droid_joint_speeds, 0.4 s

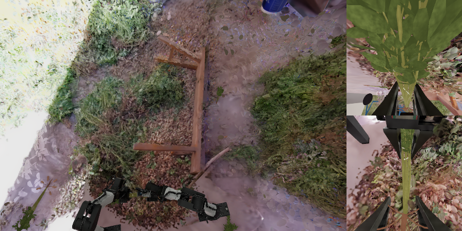R joints 61 120 60 6 -16 -19, 187 70 109, 4 63 -78, 100 -8 -2, 50. L joints -25 104 37 -16 24 -109, 205 187 79, -8 -41 -91, 99 -15 -2, 30. Camera 70 -101 1520, 44 -8 -89, -18 -98 0

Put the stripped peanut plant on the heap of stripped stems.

[0.02, 0.14, 0.11, 0.03, 0.00, 0.02, 0.47, 0.00, 0.00, 0.00, 0.00, -0.03, 0.00, 1.00]
